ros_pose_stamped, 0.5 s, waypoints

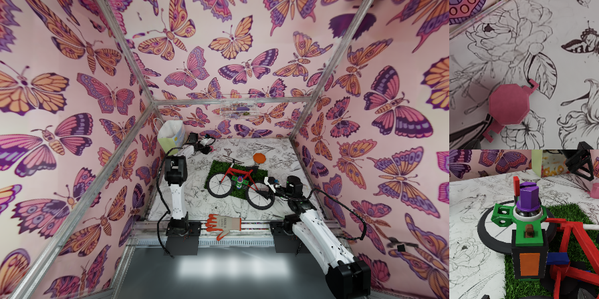R 183 -134 185, 38 89 -27, 92 -38 2, 58. L 564 199 91, 54 -49 -69, -66 -75 0, 65. Camera -116 49 883, 64 1 -77, 0 -100 -2
right_pose: {position: {x: 0.1831, y: -0.1338, z: 0.1848}, orientation: {x: -0.659, y: -0.446, z: -0.508, w: 0.329}}
right_gripper: {position: 0.0579}
left_pose: {position: {x: 0.5639, y: 0.1991, z: 0.0915}, orientation: {x: 0.858, y: -0.326, z: 0.370, w: 0.142}}
left_gripper: {position: 0.0651}

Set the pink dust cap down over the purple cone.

right_pose: {position: {x: 0.1831, y: -0.1338, z: 0.1848}, orientation: {x: -0.659, y: -0.446, z: -0.509, w: 0.329}}
right_gripper: {position: 0.0588}
left_pose: {position: {x: 0.5672, y: 0.2104, z: 0.0808}, orientation: {x: 0.869, y: -0.310, z: 0.363, w: 0.131}}
left_gripper: {position: 0.0656}
